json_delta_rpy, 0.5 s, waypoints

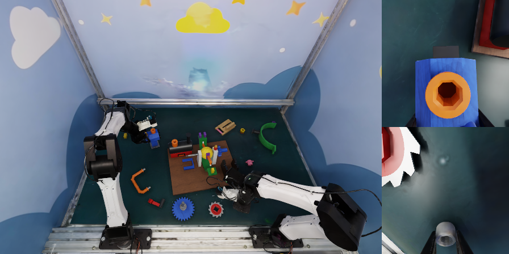R 127 -171 21, 0 0 -100, 93 -36 0, 22. L 452 274 94, 19 -46 -87, -93 -37 0, 57. Camera -132 60 879, 64 -2 -77, -1 -100 2

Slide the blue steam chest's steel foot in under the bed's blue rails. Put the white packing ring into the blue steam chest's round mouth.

{"right": {"position": {"x": -7.1, "y": -3.2, "z": 17.5}, "rotation": {"roll": -1.0, "pitch": 1.7, "yaw": 0.1}, "grip": 0.09}, "left": {"position": {"x": -8.6, "y": -0.3, "z": 19.0}, "rotation": {"roll": -0.7, "pitch": 1.3, "yaw": -0.1}, "grip": 0.47}}
